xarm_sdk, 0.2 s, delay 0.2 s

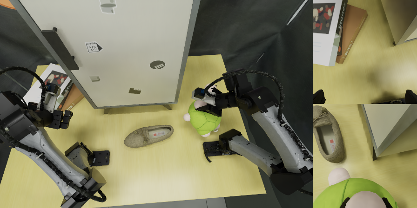R 145 -190 217, 28 62 -73, 96 -26 14, 37. L 137 365 270, 60 2 -80, -24 -95 -21, 93. Camera -160 9 854, 45 -3 -89, -8 -100 -1
right.set_servo_cartesian([145.3, -189.6, 216.7, 169.3, -41.6, 81.9])
right.set_gripper_position(339)
left.set_servo_cartesian([136.9, 365.1, 269.8, -165.4, -34.0, -22.7])
left.set_gripper_position(850)

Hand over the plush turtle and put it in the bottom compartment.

right.set_servo_cartesian([94.5, -162.5, 231.6, 161.8, -45.8, 102.8])
right.set_gripper_position(0)
left.set_servo_cartesian([135.0, 321.5, 266.4, -168.9, -35.9, -32.2])
